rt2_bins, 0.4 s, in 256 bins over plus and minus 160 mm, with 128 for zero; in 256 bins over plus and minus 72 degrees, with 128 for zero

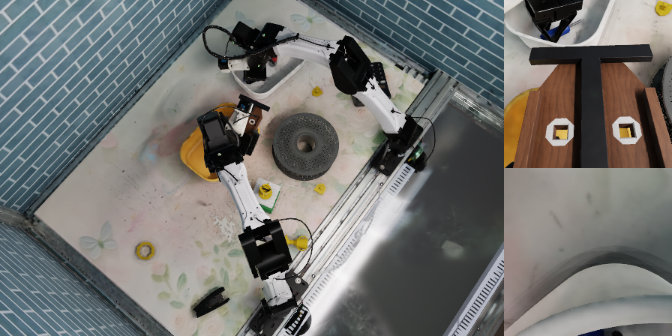R 510 -199 26, 18 16 -97, 65 -76 -1, 29. L 387 -11 163, 18 -70 -69, -98 -21 -4, 84. Camera 72 344 1417, 17 -21 -96, -79 -62 0

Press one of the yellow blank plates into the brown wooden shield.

0 117 124 161 125 133 130 157 128 128 128 128 128 128 139
